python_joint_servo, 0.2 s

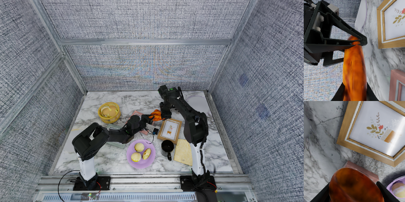R joints 23 122 113 -75 -5 110, 398 -126 123, 6 11 -99, -100 -5 -7, 70. L joints -42 110 49 48 6 87, 373 -54 133, 66 -72 -22, -19 12 -97, 23. Camera -129 -41 896, 65 0 -76, -1 -100 0
right.servo_j([0.394, 2.132, 1.976, -1.314, -0.084, 1.912])
right.gripper.move(0.070)
left.servo_j([-0.736, 1.918, 0.861, 0.830, 0.096, 1.523])
left.gripper.move(0.023)

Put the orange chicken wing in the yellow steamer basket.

right.servo_j([0.397, 2.133, 1.984, -1.321, -0.089, 1.913])
right.gripper.move(0.095)
left.servo_j([-0.735, 1.917, 0.859, 0.842, 0.113, 1.529])
left.gripper.move(0.008)
